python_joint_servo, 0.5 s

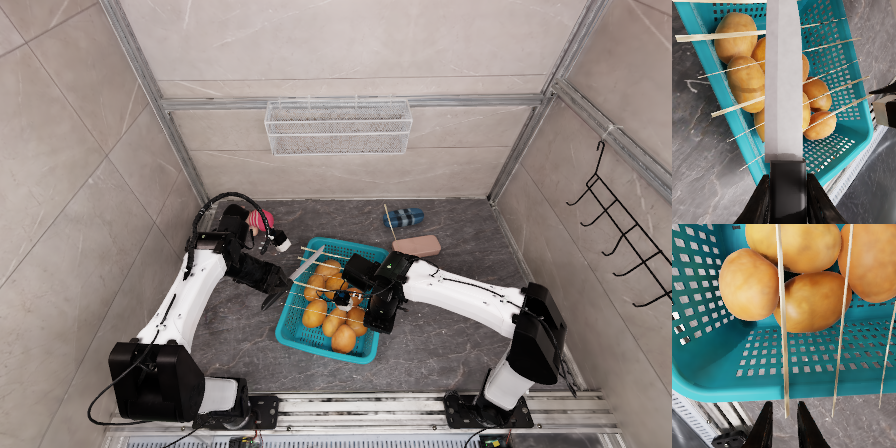R joints 55 97 79 -69 0 -17, 178 -44 135, 1 4 -100, 95 -32 0, 18. L joints -3 78 68 -71 35 23, 250 193 205, 11 -59 -80, -52 -72 46, 23. Camera -133 54 883, 65 1 -76, 0 -100 -1
right.servo_j([0.961, 1.699, 1.383, -1.210, 0.005, -0.291])
right.gripper.move(0.018)
left.servo_j([-0.051, 1.360, 1.193, -1.234, 0.616, 0.410])
left.gripper.move(0.023)

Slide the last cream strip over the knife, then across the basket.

right.servo_j([0.759, 1.571, 1.338, -1.134, -0.019, -0.317])
left.gripper.move(0.000)
